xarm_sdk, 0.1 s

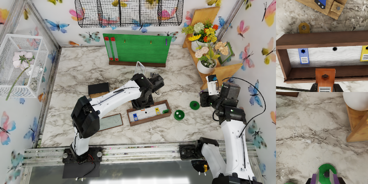R 259 -325 175, 70 6 -71, 8 -100 0, 30. L 218 -12 121, 0 -2 -100, 18 -98 2, 19. Camera -91 16 901, 45 -1 -89, -3 -100 0
right.set_servo_cartesian([259.5, -325.0, 175.1, -179.9, -44.8, 4.7])
right.set_gripper_position(274)
left.set_servo_cartesian([218.0, -11.9, 120.9, 178.8, 0.2, 10.7])
left.set_gripper_position(173)

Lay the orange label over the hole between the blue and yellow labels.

right.set_servo_cartesian([259.5, -324.9, 175.1, -179.8, -44.8, 4.7])
right.set_gripper_position(261)
left.set_servo_cartesian([210.7, -31.4, 118.8, 178.5, 0.0, 12.5])
left.set_gripper_position(137)
